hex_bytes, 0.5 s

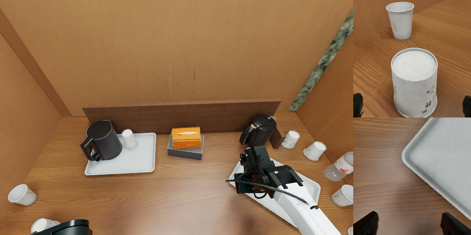R 253 667 268, 0 95 32, 100 -1 3, 54. L -497 739 102, -63 34 70, 75 1 67, 87. Camera 820, -1 73 69, 100 2 0

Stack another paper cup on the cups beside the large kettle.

8008008008008008006308477C3AD77FE81C822000
